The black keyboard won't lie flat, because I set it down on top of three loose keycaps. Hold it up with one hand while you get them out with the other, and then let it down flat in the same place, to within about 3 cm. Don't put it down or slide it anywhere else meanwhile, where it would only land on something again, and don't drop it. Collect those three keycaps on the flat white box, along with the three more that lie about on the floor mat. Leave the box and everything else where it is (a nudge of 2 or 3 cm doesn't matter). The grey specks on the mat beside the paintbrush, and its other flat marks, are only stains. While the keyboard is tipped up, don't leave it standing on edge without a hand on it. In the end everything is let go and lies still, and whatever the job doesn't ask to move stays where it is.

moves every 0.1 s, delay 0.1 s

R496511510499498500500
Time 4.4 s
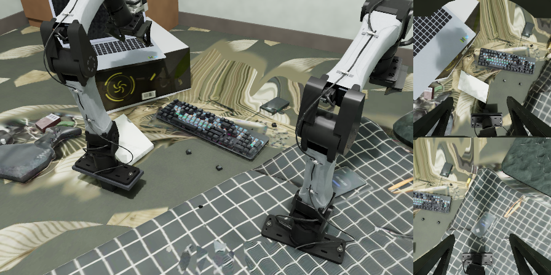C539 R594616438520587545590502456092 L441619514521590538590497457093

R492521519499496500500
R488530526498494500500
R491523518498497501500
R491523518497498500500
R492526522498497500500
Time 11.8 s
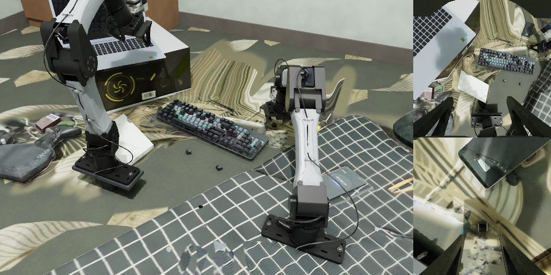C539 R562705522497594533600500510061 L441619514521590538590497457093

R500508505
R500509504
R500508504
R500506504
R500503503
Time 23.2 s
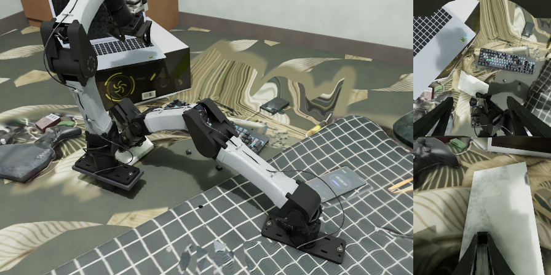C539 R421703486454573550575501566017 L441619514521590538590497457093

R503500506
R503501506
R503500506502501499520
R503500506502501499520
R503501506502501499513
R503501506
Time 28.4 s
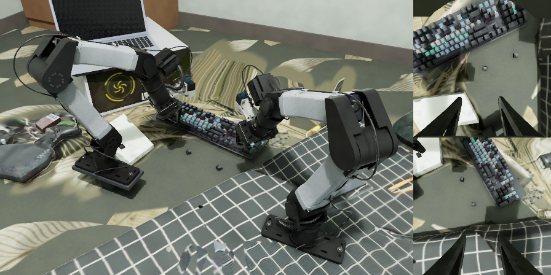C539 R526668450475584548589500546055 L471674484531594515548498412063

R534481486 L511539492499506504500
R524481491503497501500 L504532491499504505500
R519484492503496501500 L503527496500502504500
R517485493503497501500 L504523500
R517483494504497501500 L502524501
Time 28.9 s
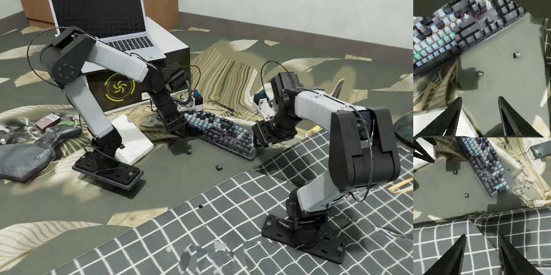C539 R538665445477585547590501543055 L476686482531594513542499409063

R514483496504497501500 L500521499
R511484497504497501500 L500517500
R508484499504497501500 L500515500
R507482500505497501500 L499513500
R507481501506497501500 L499513499
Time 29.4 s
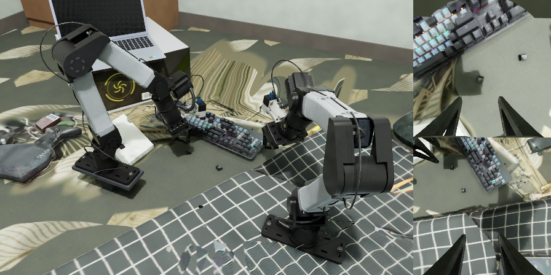C539 R543665442477586545590502543055 L477691483530594513542499409063

R508480502506498501500 L499513499
R508480502506498500500 L499513499
R505480503506498500500 L498510499
R502480505507498501500 L497507498
R501479506507498501500 L497505499
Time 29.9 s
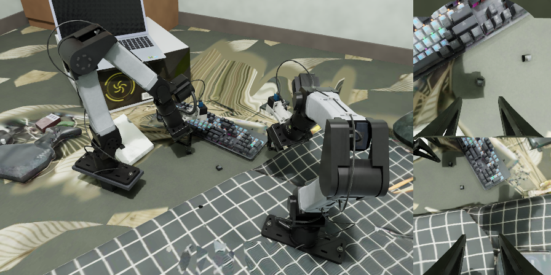C539 R546665440477587544590502543055 L478694483530595513542499409063

R501480506507498501500 L497505499
R501480506506498501500 L497504499
R501481506506499501500 L497505499
R501480506506499501500 L497505499
R501480507507499501500 L497505499
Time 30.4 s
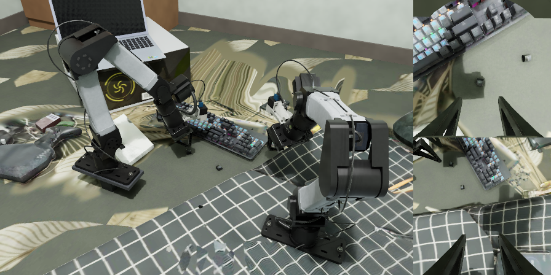C539 R546665440477587544590502544055 L478695483530595513542499409063

R501480507507499501500 L497504499
R501480507507499501500 L497504499
R501480507507499501500 L497504499
R501480507507499501500 L497503499
R500483505505499501500 L498503499
R500490503503499500500 L498503499
R500497501 L498503499
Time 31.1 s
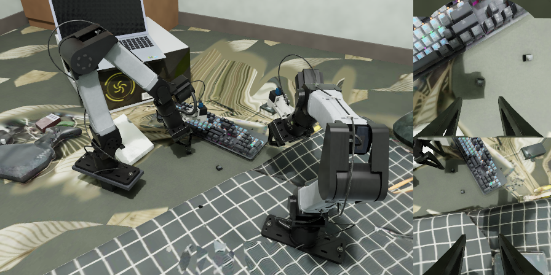C539 R546660442476584548590500544055 L478695483529595513542499409063

L498503499
L498503499
L498503499
L498502499
hold
hold
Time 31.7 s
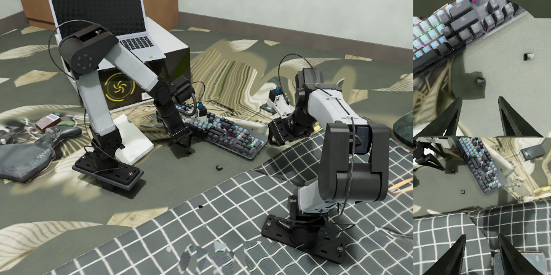C539 R546660442476584549589500545055 L478696483528595513542500409063

hold
L502509501500503500500
L504517502500506500500
L503523501499508501500
L501521500499509501500
L502515500499508500500
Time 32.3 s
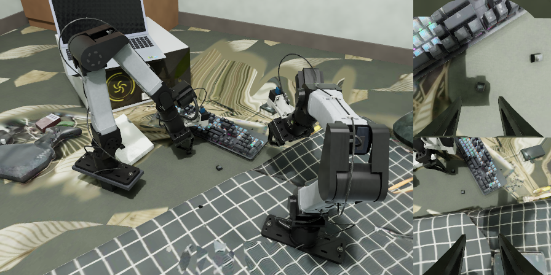C539 R546660442476584549589500545055 L479701484528595513539501408063

L503511500498506499500
L503509500498504499500
L502509501498503499500
L502508501
L502508501
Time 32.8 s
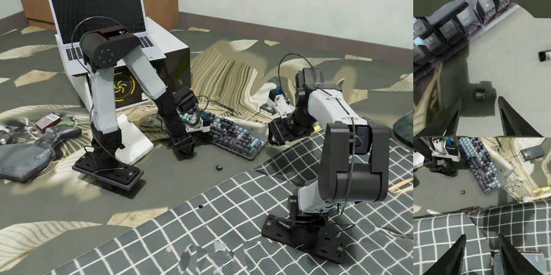C539 R546660442476584549589500545055 L480706484528595512535502406063

L502508501
L502507501
L502504501
L500503500
L500502500
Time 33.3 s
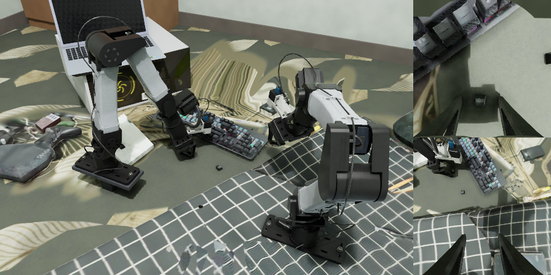C539 R546660442476584549589500545055 L481708485529595512535501406063

L500503500
L500502500
L500503500
L500502500
L500502500
L500502500
L500502500
L500502500
L500502500
L500502500
L500502500
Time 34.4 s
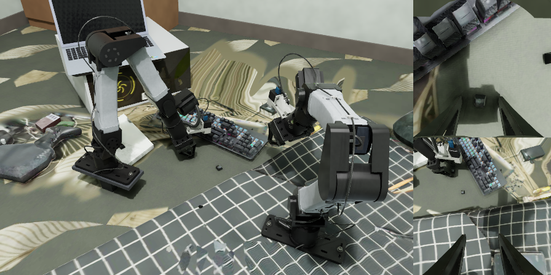C539 R546660442476584549589500545055 L481708485530595511534500406063

hold
L499502500499500501460
L500502500499501501460
L499502499499500501467
L499502499499500501484
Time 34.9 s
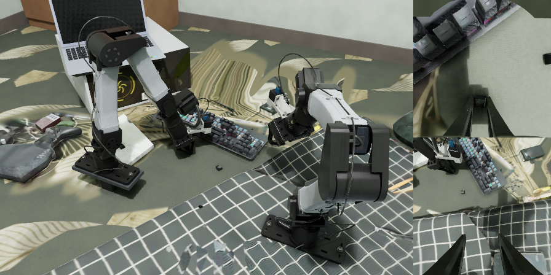C539 R546660442476584549589500545055 L481708485530595511534501406017

L498502499499500501492
L498502499499500501493
L498502499499500501492
L498502499
L499502499
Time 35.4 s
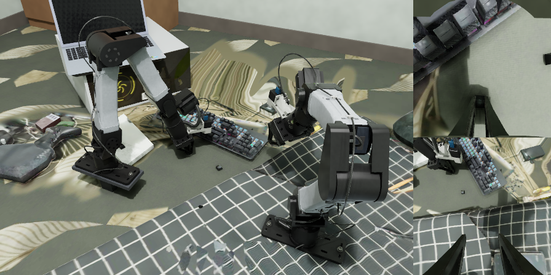C539 R546660442476584549589500545055 L481708485530595511534501406017

L499502499
L499502499
L499502499
L499502499
L499502499
L499502499
L499502499
L499502499
L499502499
L499502499
L499502499
L493484495
L488466492
L482451496
L485442507505499493490
L479456517505496493490
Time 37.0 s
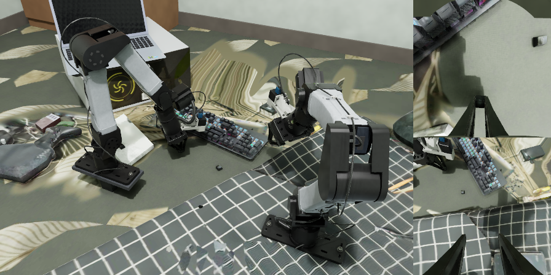C539 R546660442476584549589500545055 L472698481523597507536498407017

L476471523505494493490
L472481524503493495490
L480488513502497496490
L480491512502498497490
L475492515502497497490
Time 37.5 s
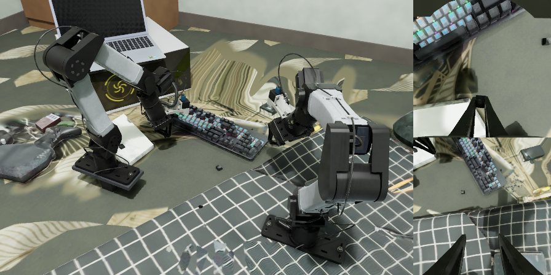C539 R546660442476584549589500545055 L461692489525596512546499411017

L467492519502495497490
L478492513503498497490
L479493513503499497490
L476493516503497497490
L468493520503495497490
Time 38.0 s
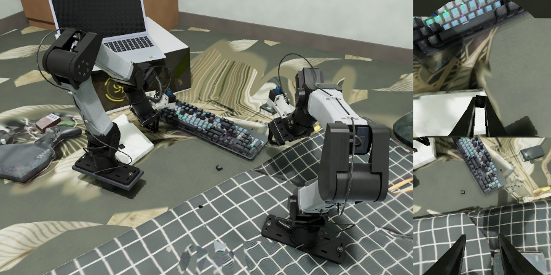C539 R546660442476584549589500545055 L448692497524596515556499417017

L480492515503498497490
L480492517503499498490
L477490522503497497490
L469488529504495498490
L480487525505498498490
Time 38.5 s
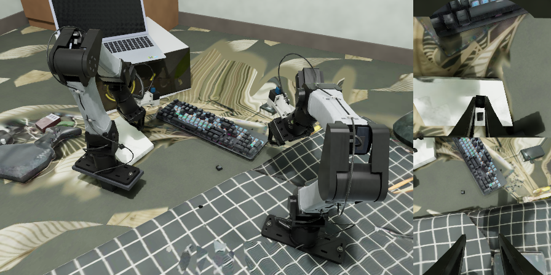C539 R546660442476584549589500545055 L435693502522596515565497424017

L480488525506498498490
L475489526505496498490
L468489531505494498490
L478488526505497498490
L483497522505499498490
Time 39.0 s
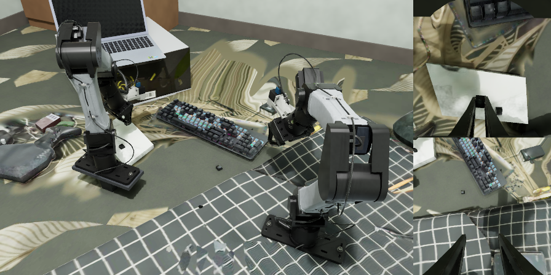C539 R546660442476584549589500545055 L424693508521596518571497429017

L486504519505499498490
L485506519505499499490
L492506516505500499490
L497505514505501499490
L500505511505501499490
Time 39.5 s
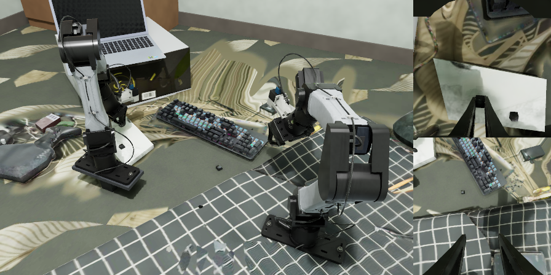C539 R546660442476584549589500545055 L418698513521596519573498431017

L500505507504500498490
L501503503
L502504499
L502504501
L502505501
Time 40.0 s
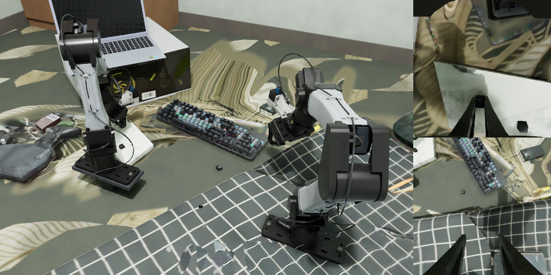C539 R546660442476584549589500545055 L418701514521596521573500431017

L502505501
L502503500
hold
L502498501
L501498502
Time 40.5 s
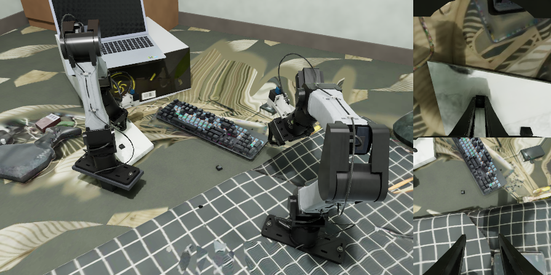C539 R546660442476584549589500545055 L418704514521596521573499431017

L501497502
L501498501
L501498501
L501498501
L501498501
L501498501
L501498501
L501498501
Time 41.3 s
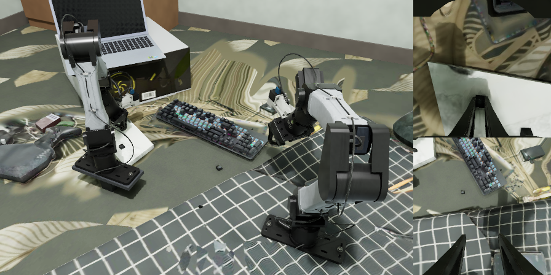C539 R546660442476584549589500545055 L418704514522595522573499431017

L500497501
L500498501
L500498501500500500520
L500498501500500501520
L500498502501500501514
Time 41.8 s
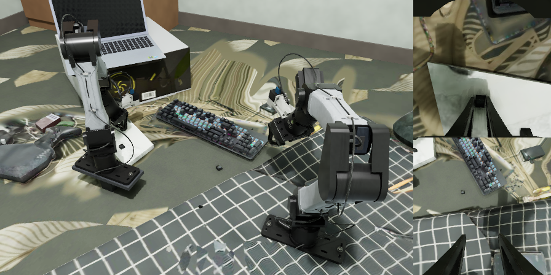C539 R546660442476584549589500545055 L418704514522595522573499431035

L500498502
L500498501
L500498501
L500480501
L500463501
L509452500503501501500
L518447507508502502500
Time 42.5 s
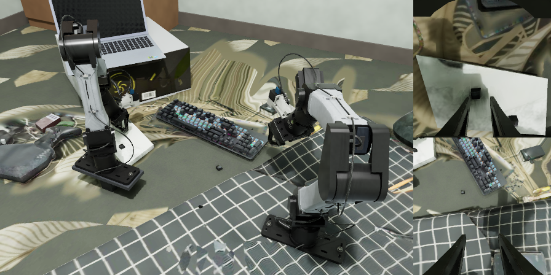C539 R546660442476584549589500545055 L419698509524596517572494431035

L528462499507502502505
L534478493505501502505
L535491485502499502500
L523498484499497502500
L521498485500496502500
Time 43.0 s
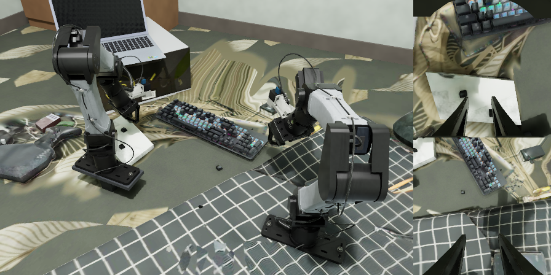C539 R546660442476584549589500545055 L434689505526595520567498425040

L525497485501497502500
L532498480501498502500
L522497487501496502500
L521498487501495503506
L524498485501495503506
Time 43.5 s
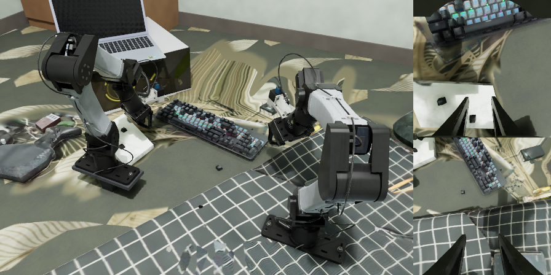C539 R546660442476584549589500545055 L445689497526595518564497423043

L531498481501496503500
L520498489502495502500
L520498490502494502500
L524498487503495502500
L531498482503496502500
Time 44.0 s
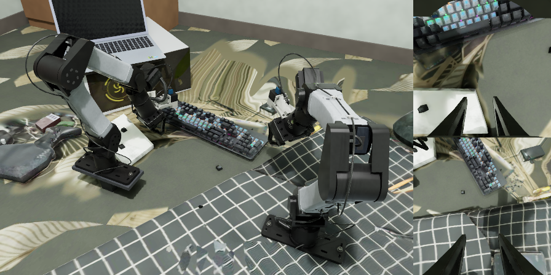C539 R546660442476584549589500545055 L457689490526595517561497421045

L520498489502494502500
L520499490502493502507
L525499489503494502507
L534497485503496502500
L526494494504494501500
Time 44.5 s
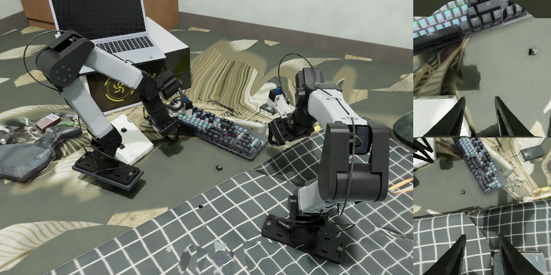C539 R546660442476584549589500545055 L469691479525596513557497418052

L530490497505493499500
L536489495506494498500
L543490490505496498500
L533490496505495498500
L533491496505495498507
